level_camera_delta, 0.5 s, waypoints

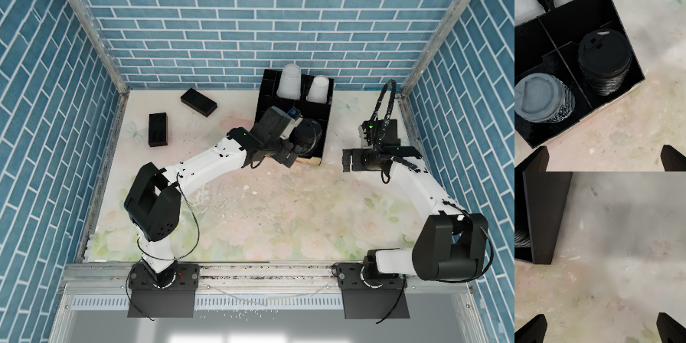R 334 814 475, -3 87 48, 100 0 5, 94. L 93 756 497, 45 73 51, 75 0 -66, 94. Camera 936, 1 88 47, 100 -1 0

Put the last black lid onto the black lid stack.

R500500500500500500501 L500495498501499499501
